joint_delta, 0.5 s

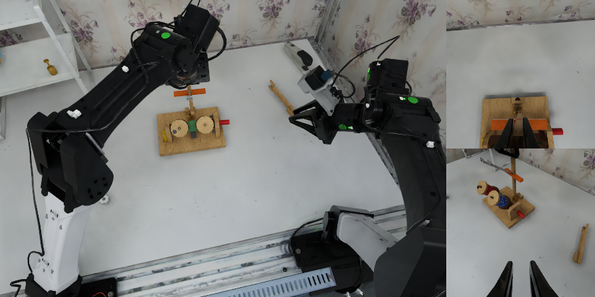R joints -21 55 47 -50 -51 -50, 247 -258 210, 60 60 -53, 70 -71 -1, 20. L joints -45 130 133 -59 -25 -33, 442 -37 201, 65 -5 -76, -9 -100 0, 10. Camera -115 -8 712, 52 -12 -84, -21 -98 0

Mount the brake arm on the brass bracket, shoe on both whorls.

R499500500498500499499 L501492489512480493490
